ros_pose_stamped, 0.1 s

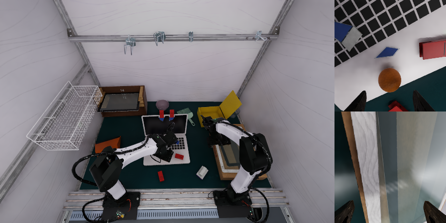R 287 -299 75, 0 -46 -89, -2 -89 46, 91. L 217 68 71, 16 -10 -98, -46 -89 1, 63. Camera -134 52 890, 66 0 -75, -1 -100 0
right_pose: {position: {x: 0.2874, y: -0.2989, z: 0.0749}, orientation: {x: 0.972, y: -0.010, z: 0.002, w: 0.236}}
right_gripper: {position: 0.0908}
left_pose: {position: {x: 0.2173, y: 0.0684, z: 0.0705}, orientation: {x: 0.968, y: -0.232, z: 0.088, w: 0.028}}
left_gripper: {position: 0.0626}

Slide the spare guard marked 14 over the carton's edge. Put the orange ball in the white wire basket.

right_pose: {position: {x: 0.2854, y: -0.2970, z: 0.0443}, orientation: {x: 0.974, y: -0.009, z: 0.000, w: 0.228}}
right_gripper: {position: 0.0917}
left_pose: {position: {x: 0.2214, y: 0.0655, z: 0.0405}, orientation: {x: 0.970, y: -0.230, z: 0.079, w: 0.026}}
left_gripper: {position: 0.0638}
